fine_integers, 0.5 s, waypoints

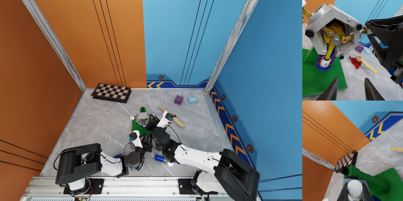R 319 -68 203, 97 21 -13, 5 -69 -72, 21. L 242 -36 125, 93 -37 -5, -30 -83 48, 43. Camera -54 -64 796, 64 1 -77, 0 -100 -1
31938,-6787,20277,-18816,5846,-15059,2137,24248,-3596,12482,19302,1212,16605,4317

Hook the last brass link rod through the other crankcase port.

32137,-6586,20477,-18804,5843,-14941,0,24240,-3600,12540,19261,1128,16636,4434
